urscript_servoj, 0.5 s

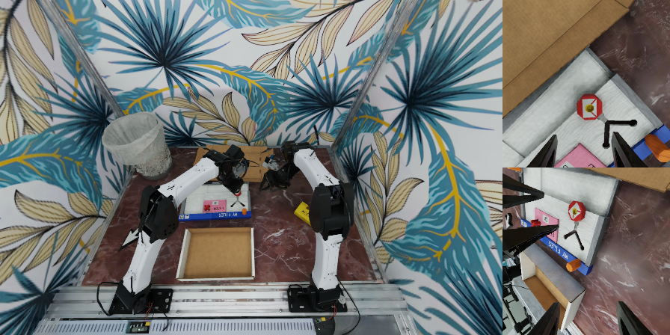R joints 9 121 108 -78 -37 -10, 380 -140 126, -14 60 -79, 26 -75 -61, 55. L joints -36 133 124 -66 1 5, 418 2 84, 18 -17 -97, -67 -74 0, 51. Camera -38 -64 798, 62 -1 -78, -1 -100 1
servoj([0.1586, 2.1189, 1.8786, -1.3659, -0.6509, -0.1728]) # right
rq_move(107) # right
servoj([-0.6270, 2.3270, 2.1706, -1.1479, 0.0231, 0.0918]) # left
rq_move(117) # left

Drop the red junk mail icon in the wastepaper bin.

rq_move(106) # right
servoj([-0.6330, 2.3284, 2.0918, -1.0211, 0.0208, 0.0764]) # left
rq_move(116) # left
